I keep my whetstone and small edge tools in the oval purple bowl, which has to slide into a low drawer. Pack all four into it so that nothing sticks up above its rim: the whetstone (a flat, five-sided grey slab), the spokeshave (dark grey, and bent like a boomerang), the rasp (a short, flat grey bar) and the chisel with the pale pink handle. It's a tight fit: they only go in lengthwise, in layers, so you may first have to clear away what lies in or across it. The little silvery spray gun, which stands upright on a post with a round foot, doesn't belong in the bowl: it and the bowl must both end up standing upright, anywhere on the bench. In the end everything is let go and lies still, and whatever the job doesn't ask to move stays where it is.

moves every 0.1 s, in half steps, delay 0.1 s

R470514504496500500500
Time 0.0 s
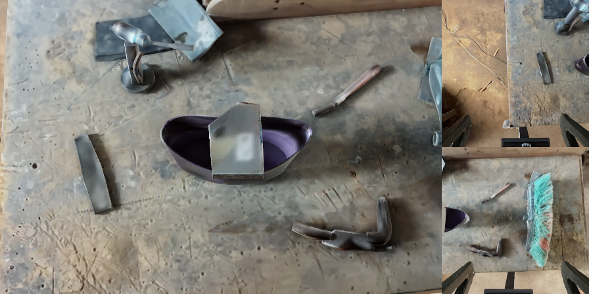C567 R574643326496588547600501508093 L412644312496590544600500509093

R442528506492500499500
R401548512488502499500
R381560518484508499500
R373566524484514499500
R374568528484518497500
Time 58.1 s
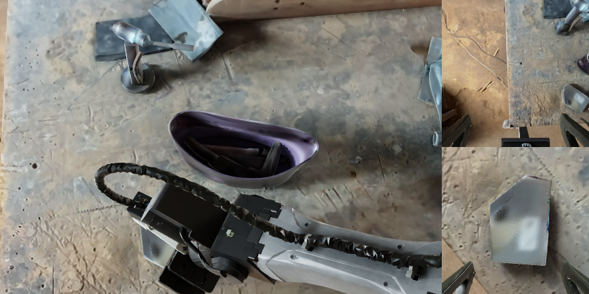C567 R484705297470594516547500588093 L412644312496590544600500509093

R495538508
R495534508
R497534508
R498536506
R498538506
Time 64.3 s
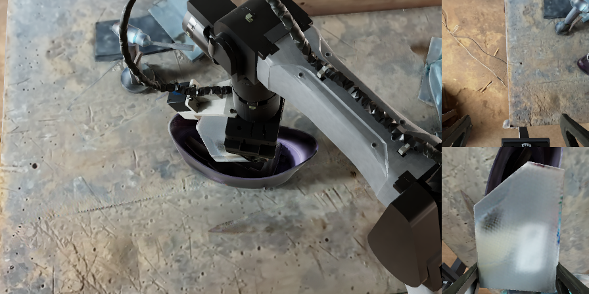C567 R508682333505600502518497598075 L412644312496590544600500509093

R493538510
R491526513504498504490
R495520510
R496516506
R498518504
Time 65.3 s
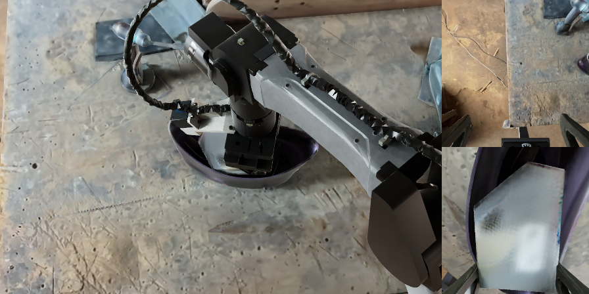C567 R507695333506600501518498598075 L412644312496590544600500509093

hold
hold
hold
hold
R502498500500500500514
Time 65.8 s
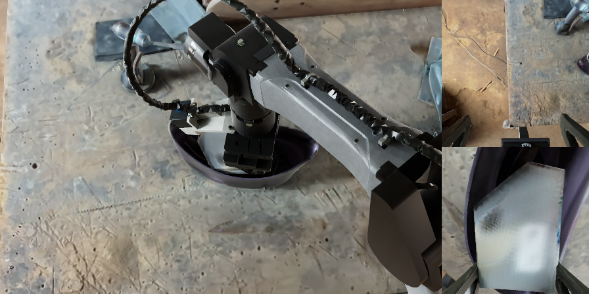C567 R507696334505600501517498598075 L412644312496590544600500509093

R502498500500500500508
R502498500500500500507
R502502498
R504512498
R504514498
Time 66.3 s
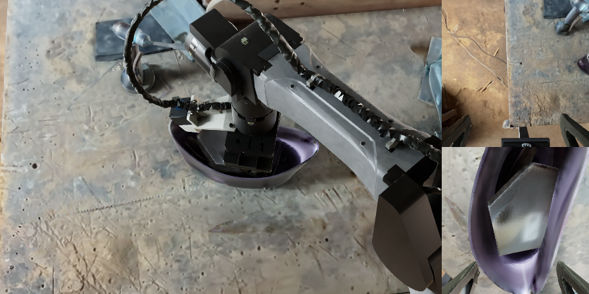C567 R507693334504600503517496599083 L412644312496590544600500509093

R502514498
R504482498
R504452498
R534416494498516504500
R567400486499530512500
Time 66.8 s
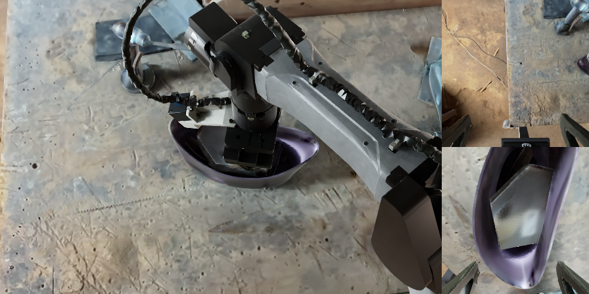C567 R507690334504600503517496598083 L412644312496590544600500509093

R614410471499548518500
R634410465504560528500
R638422463510564531500
R626432472514566535500
R619444480518566535500
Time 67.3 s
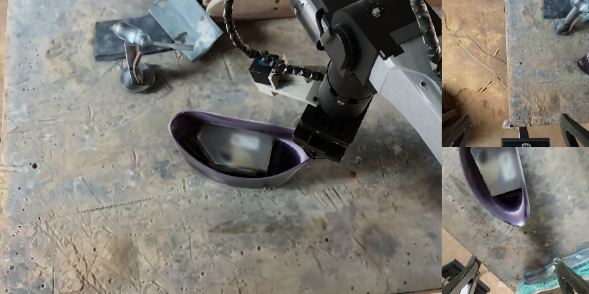C567 R533672330493599508549497587083 L412644312496590544600500509093

R615446487520566533500
R616446489524566531500
R616442491528564530500
R596452492526552524500
R572460497523542521500
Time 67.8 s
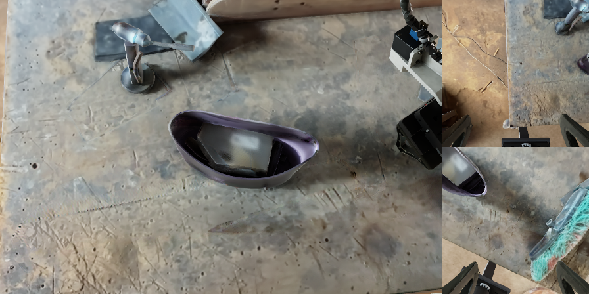C567 R562660325485595528584497555083 L412644312496590544600500509093

R530478504515522515500
R503492510509508511500
R491498513505502508500
R491498513504500506500
R493498512504502506500
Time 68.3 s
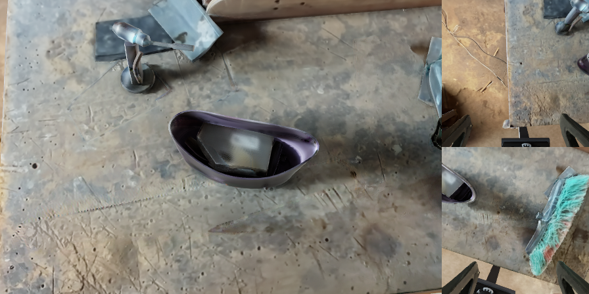C567 R569657324484592536590499543083 L412644312496590544600500509093

R493498512504500506500
R495500510
R497500508
R498502504
hold
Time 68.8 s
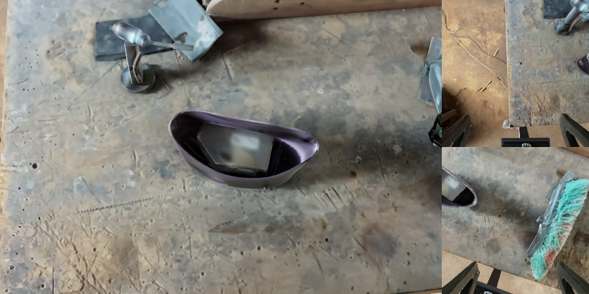C567 R568656325482591538590500543083 L412644312496590544600500509093

hold
hold
hold
hold
hold
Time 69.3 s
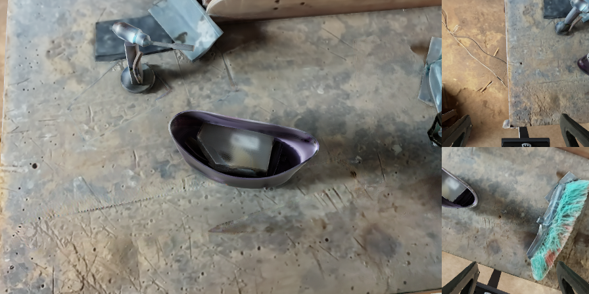C567 R568656325482591538590500543083 L412644312496590544600500509093

hold
hold
hold
hold
hold
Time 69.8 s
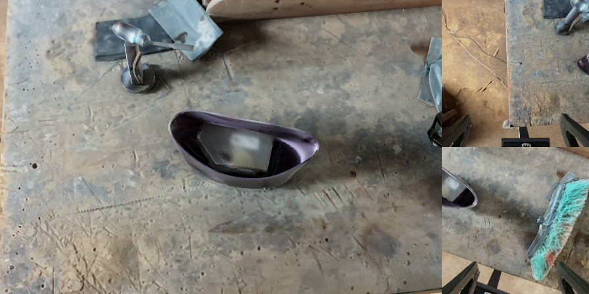C567 R568657325482591538590500543083 L412644312496590544600500509093

hold
hold
hold
hold
hold
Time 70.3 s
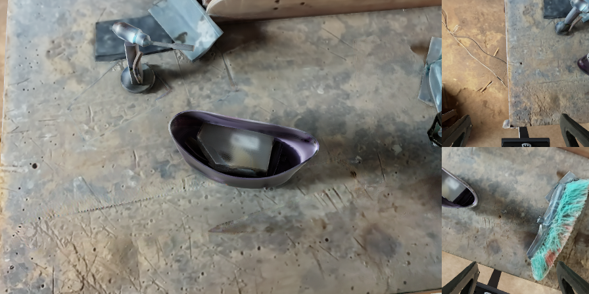C567 R568657325482591538590500543083 L412644312496590544600500509093

done
